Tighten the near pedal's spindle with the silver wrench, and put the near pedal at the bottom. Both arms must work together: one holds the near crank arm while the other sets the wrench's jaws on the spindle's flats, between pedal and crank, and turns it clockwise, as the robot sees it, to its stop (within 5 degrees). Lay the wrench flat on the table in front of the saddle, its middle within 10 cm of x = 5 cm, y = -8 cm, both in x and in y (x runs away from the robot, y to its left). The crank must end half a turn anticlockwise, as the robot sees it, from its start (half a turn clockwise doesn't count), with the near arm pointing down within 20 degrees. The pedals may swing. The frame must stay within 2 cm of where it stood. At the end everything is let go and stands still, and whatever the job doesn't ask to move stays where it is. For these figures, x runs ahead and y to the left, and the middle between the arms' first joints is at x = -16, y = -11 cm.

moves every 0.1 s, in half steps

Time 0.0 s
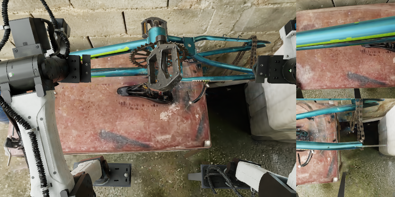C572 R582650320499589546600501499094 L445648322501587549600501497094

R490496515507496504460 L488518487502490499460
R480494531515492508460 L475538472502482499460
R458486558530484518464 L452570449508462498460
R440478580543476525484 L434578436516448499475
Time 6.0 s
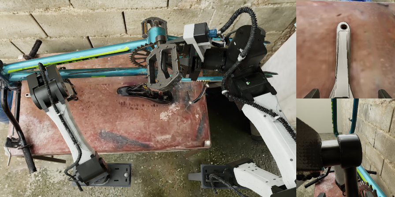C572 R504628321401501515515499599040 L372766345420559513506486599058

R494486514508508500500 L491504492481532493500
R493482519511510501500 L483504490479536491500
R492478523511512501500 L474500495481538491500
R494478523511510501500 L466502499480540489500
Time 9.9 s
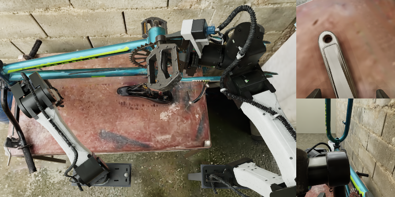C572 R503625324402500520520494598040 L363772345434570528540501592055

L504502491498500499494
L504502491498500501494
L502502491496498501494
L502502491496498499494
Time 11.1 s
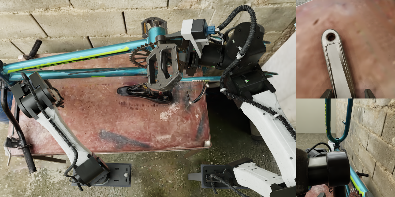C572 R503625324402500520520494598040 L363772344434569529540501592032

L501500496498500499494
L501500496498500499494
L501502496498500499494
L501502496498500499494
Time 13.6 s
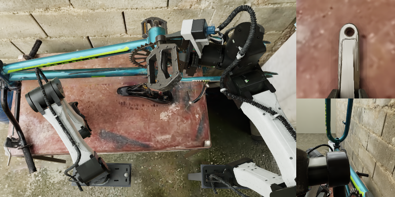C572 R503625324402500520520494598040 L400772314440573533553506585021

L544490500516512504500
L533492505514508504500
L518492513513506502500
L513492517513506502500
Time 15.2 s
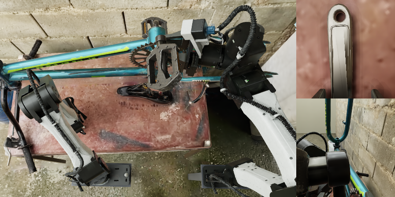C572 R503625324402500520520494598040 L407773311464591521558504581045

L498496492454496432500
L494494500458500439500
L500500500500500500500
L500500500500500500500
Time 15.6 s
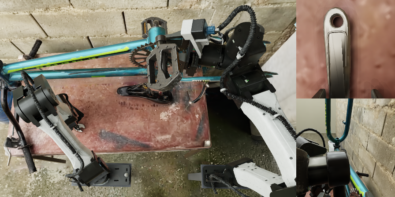C572 R503625324402500520520494598040 L407773312474595516558502582045

L503504489493498496500
L497498497
L498500494
L498500494
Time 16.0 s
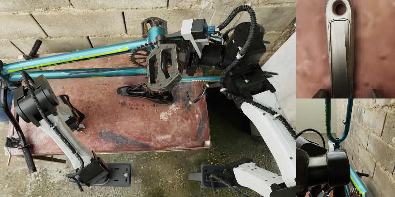C572 R503625324402500520520494598040 L407773311475596515558502582045

L498500494
L496492495497496497500
L496484495498494494500
L487482499494494487500
L482480503491496482500
L468480511485496475500
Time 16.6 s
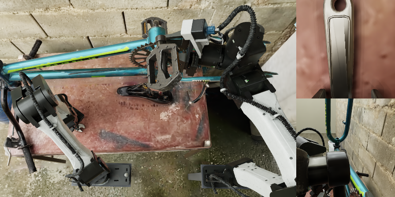C572 R503625324402500520520494598040 L408773310482598511557501582045

L457480516483496476500
L459480516487498483500
L471488506487500483500
L487498489482502480500
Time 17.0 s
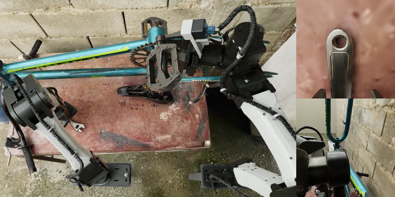C572 R503625324402500520520494598040 L402771315491599506556500583045

L481500491484502480500
L480496495488500487500
L480496495491500490500
L484500494491500490500
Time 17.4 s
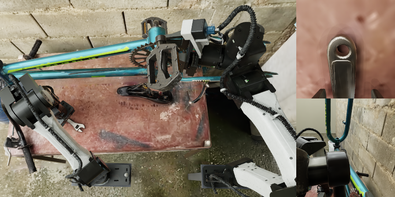C572 R503625324402500520520494598040 L401772315499600500556501583045

L482504497494500493500
L482504497
L483502499
L483502499
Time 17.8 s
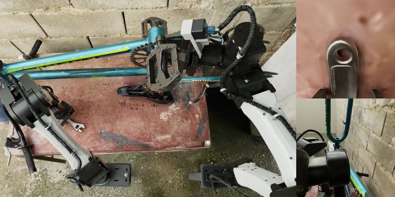C572 R503625324402500520520494598040 L401773315501600498556501583045

L483502499
L483502499
L484502501
L484502501
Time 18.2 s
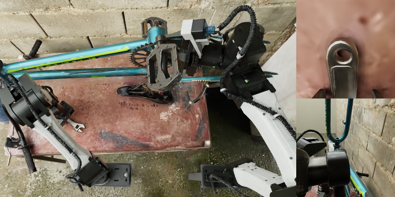C572 R503625324402500520520494598040 L401774315502600498556501583045

L484502501
L484502501
L484502501
L484502501
L482496503
L480492504
L477492507
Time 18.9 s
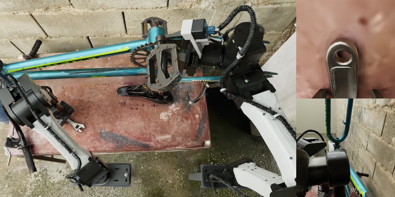C572 R503625324402500520520494598040 L401774315503600498556500583045

L473494508
R499500498 L477498507
L483502505
R501500496 L484502502
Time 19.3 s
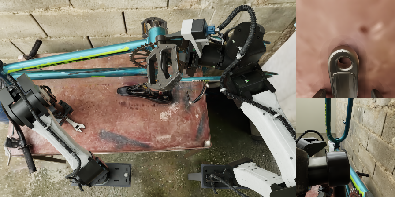C572 R503625324402500520520494598040 L400774315503600498556500583045

R500500494 L484500502
R500500494 L484500502502500506460
R500500494 L484500502502500506460
R500500494 L486500502501500504475
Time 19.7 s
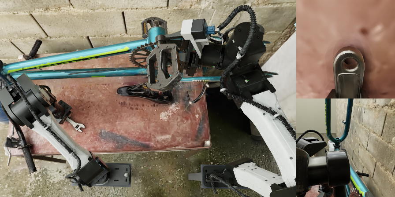C572 R503625324402500520520494598040 L399773315503600497556500583022

R500500494 L486500502501500504479
R501500496500500500460 L486500502501500504479
R501500496500500500460 L488500503501500504479
R501500496500500500482 L490500503
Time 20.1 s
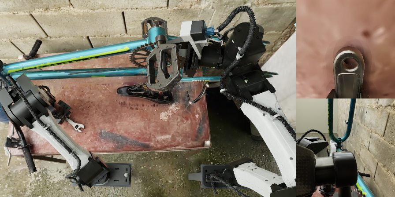C572 R503625323402500518518493598013 L399773315503600498556500583022

R503500503498504501488 L492500502
R503500503498504501488 L494500502
R503500503498504501488 L494500502
L494494502
L494488502
L494474500
L493460498
L495448481503504510490
L495434462505506517490
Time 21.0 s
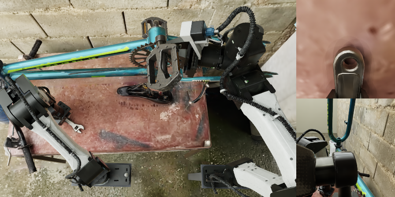C572 R503625323402500518518493598013 L399773312503600497557501582022

L496404455512512526490
L483382469518516534490
L471354494526518540490
L467336507529520544490
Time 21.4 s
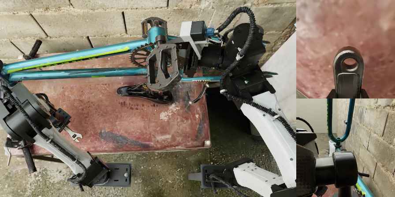C572 R503625323402500519519493598013 L401758303491600501561504579022

L475320515532520545490
L485312515533520543490
L503312512534520538490
L523316506532520532490
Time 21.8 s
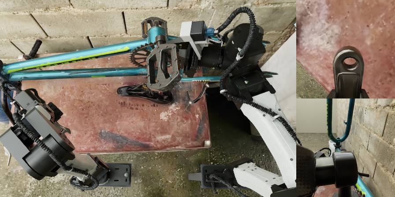C572 R503625323402500519519493598013 L397730306469593521567505574022

L544324500532520526490
L556330499533520520490
L563334501534520515490
L569336507534520509490
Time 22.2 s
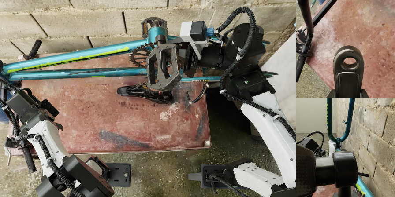C572 R503625323402500519519493598013 L401704304458583537570504571022

L567328516535520507490
L563312524538520508490
L565308525539518506490
L571310523538518504490
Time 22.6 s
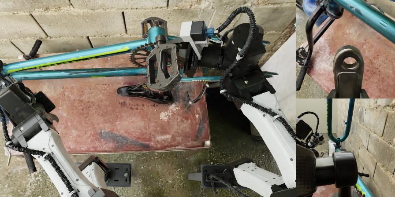C572 R503625323402500519519493598013 L405681307456575550575500566022

L577314522541516499490
L580316519543514498490
L587314515546514495490
L593314513548514495490
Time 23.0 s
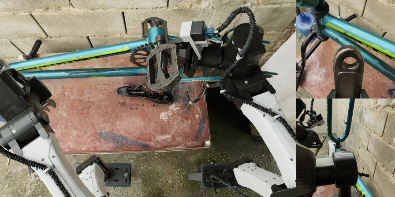C572 R503625323402500519519493598013 L414652312459565564580491560022

L605318512552514492490
L614326513555514488490
L624340511555512482490
L623348507555508480490
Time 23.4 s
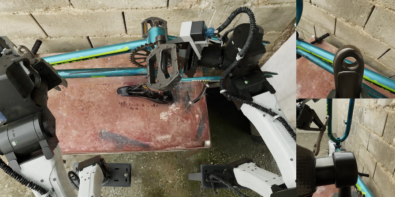C572 R503625323402500519519493598013 L429630316469552580585478547022

L624356504554502476490
L620360499554496472490
L616368492558492463490
L608374484563488453490
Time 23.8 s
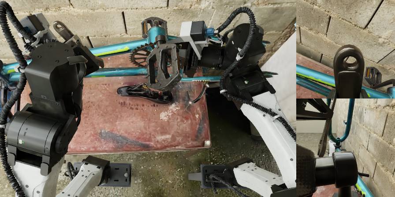C572 R503625323402500519519493598013 L460613322487538592589463527022

L587388477565488442490
L570388474570488430490
L542404471563488428490
L528418467554492428490
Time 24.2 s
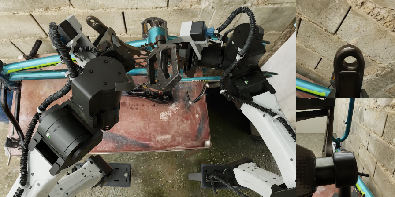C572 R503625323402500519519493598013 L478607322495520598582444516022

L504422463548494434490
L492424463541496438490
L477430465533496449490
L475438470526498459490
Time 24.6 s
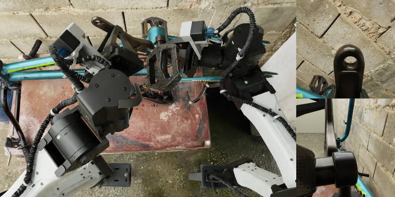C572 R503625323402500519519493598013 L481603320496509599572431510022

L475450472522498467490
L477458471519500472490
L477460471517502472490
L477460471516502475490
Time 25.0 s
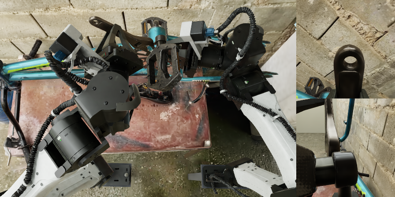C572 R503625323402500519519493598013 L481602320495507600570429509022

L478462475514502477490
L487474483510502483490
L498490494504502493490
L507502502
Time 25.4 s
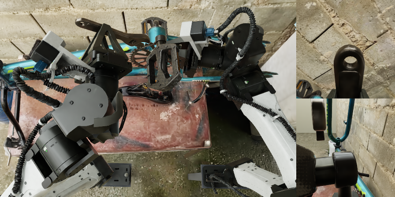C572 R503625323402500519519493598013 L477596316495500600561421503022

L507506504
L507508504
L507508504
L507506504
L505504503
L502504501
hold
L519506501
L536510502
L538510504
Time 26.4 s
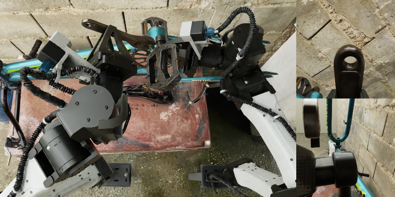C572 R503625323402500519519493598013 L481597316498501600562421502022

L529506506
L512504505501494498490
L511508501
L509514502
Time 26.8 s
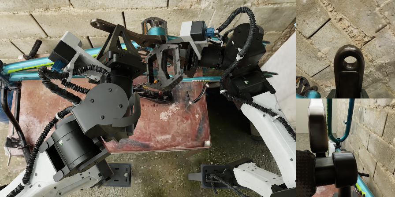C572 R503625323402500519519493598013 L484598317496501600562421503022

L509518502
L502516501
L502520499499500498490
L504520499
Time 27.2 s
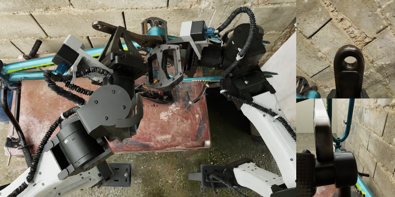C572 R503625323402500519519493598013 L484600317495500600560420503022

L506518500
L506516500
L506514500497502505490
L507516502497502505490
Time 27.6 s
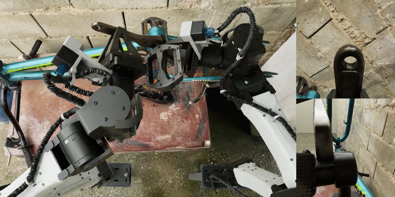C572 R503625323402500519519493598013 L484600317494500600559419503022

L507514502497502505490
L509514502495502505490
L507514502495502505490
L506512500495502505490
L504510501495502505490
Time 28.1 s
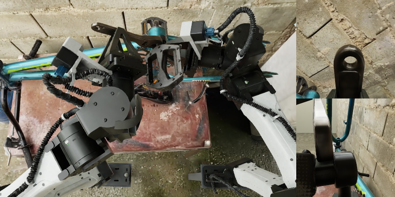C572 R503625323402500519519493598013 L484600317494499600558419503022

L506510500495502505490
L504510499497502505490
L504506499
L504506499497504505490
L506508500498504507490
L504506501497504505490
L506506500497502505490
L506508500497502505490
L504504499497502505490
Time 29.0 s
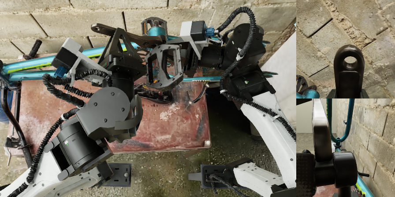C572 R503625323402500519519493598013 L484600317494500600557418503022

L502504499
L502504501
L502504501
L500516500499502490490
L496528501500502477490
L494542502501502460490
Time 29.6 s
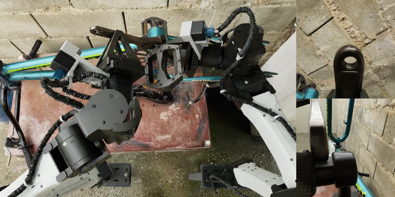C572 R503625323402500519519493598013 L483601316495500600554416503022

L493550506502502449490
L496554507503504443490
L500556508504504441490
L507556509503504439490
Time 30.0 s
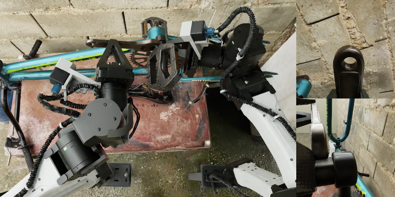C572 R503625323402500519519493598013 L480609315494499600526404501022

L511554509503506439490
L517548510503506445490
L522542510504506449490
L524530512504506462490
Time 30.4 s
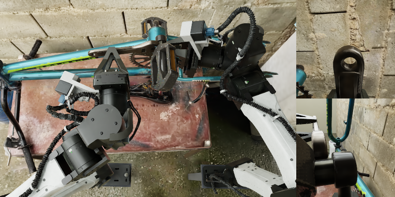C572 R503625323402500519519494598013 L479616315494499600501400499022

L529520513504506472490
L530510512503506482490
L532504512503506489490
L532498510503506495490
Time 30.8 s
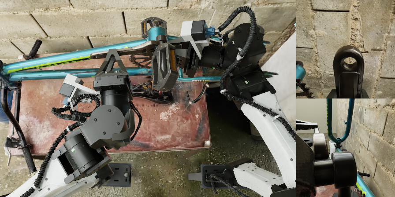C572 R503625323402500519519494598013 L479618316493500600495400500022

L534494511504506499490
L532488512503508503490
L530482512502508506490
L530480512504508505490
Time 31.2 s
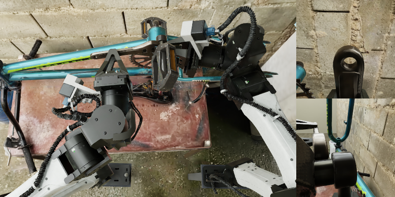C572 R503625323402500519519494598013 L479617315493500600495400500022

L530482512503508503490
L530486512504508501490
L530486512504508501490
L530486512504508499490
L530486512504508499490
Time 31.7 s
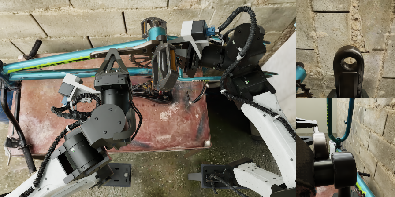C572 R503625323402500519519494598013 L479617315493501600498400500022

L530486512506508498490
L530488512506508498490
L530488512506508498490
L513484511505508503490
L496480509504508507490
L488470510504508520490
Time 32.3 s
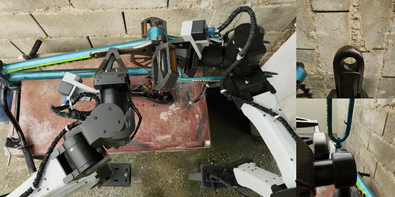C572 R503625323402500519519494598013 L479616316494501600499400501022

L481460505503508532490
L484440502502504551490
L487424499500500566490
L496422499502498564490
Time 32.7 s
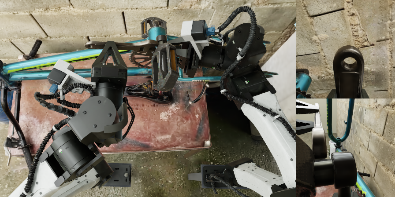C572 R503625323402500519519494598013 L479610317498503600524403503022

L502430499504496557490
L504448499506494536490
L506462498507494519490
L504474501508494506490
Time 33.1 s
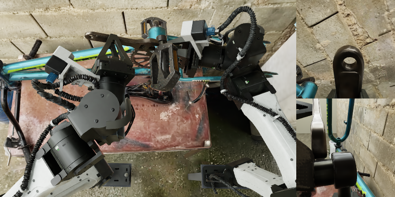C572 R503625323402500519519494598013 L480605316498503600543410504022

L506482500508496500490
L507488502508496498490
L507492502508496498490
L507500504507498496490
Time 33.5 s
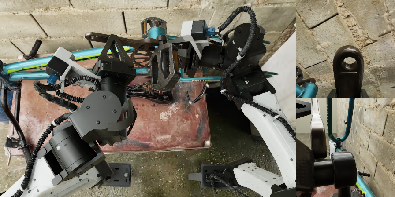C572 R503625323402500519519494598013 L480605316496502600544410504022

L507504504507498494490
L507502504505500495490
L508500506505500495490
L508500506
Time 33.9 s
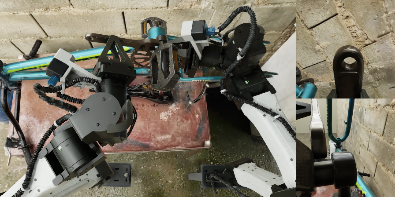C572 R503625323402500519519494598013 L480605316496501600543410503022

L508500506
L508500506
L508500506
L508500506
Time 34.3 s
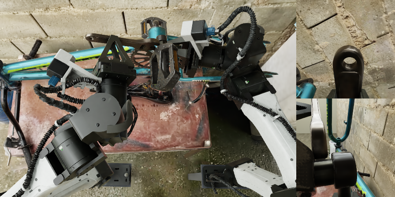C572 R503625323402500519519494598013 L480605316496501600542409502022

L505500505
L505500505
L504506505504500491490
L502512506503500482490
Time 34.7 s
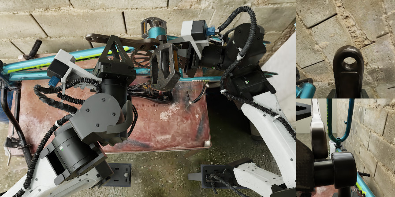C572 R503625323402500519519494598013 L480605316496500600541409502022

L500524506504500470490
L498532507503500460490
L498538509503500453490
L498540509503502451490
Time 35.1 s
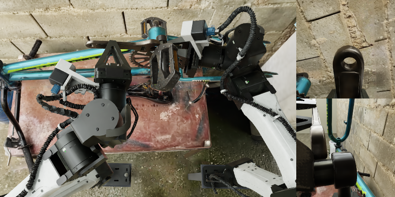C572 R503625323402500519519494598013 L479610316496499600523403500022

L501540510503502451490
L505538509503502451490
L507538509503500451490
L507536509505500451490
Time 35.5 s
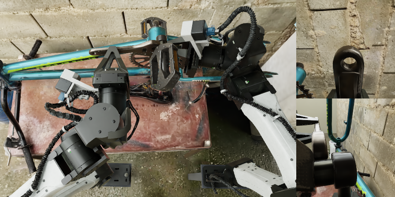C572 R503625323402500519519494598013 L479616316497499600503400499022

L509534508505500453490
L511532509503500453490
L515528508504500455490
L517528508504502455490
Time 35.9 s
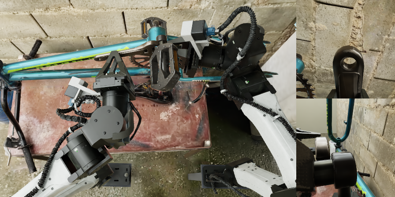C572 R503625323402500519519494598013 L480621317496499600481402499022

L519526507506502455490
L518524505506502457490
L518518503506500461490
L516514504505500465490
